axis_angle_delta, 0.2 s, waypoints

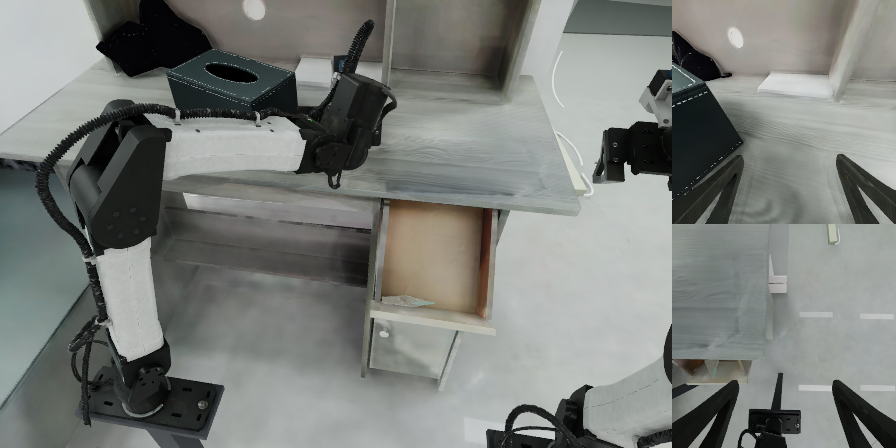R 276 -349 433, 48 2 -88, 2 -100 -1, 94. L 444 88 390, 93 24 -26, 24 -97 -3, 94. Camera -242 -23 793, 71 12 -70, 16 -99 0

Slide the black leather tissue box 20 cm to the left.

left position: 2.1 -0.6 0.6; rotation: -0.21 -0.97 0.09 1.9
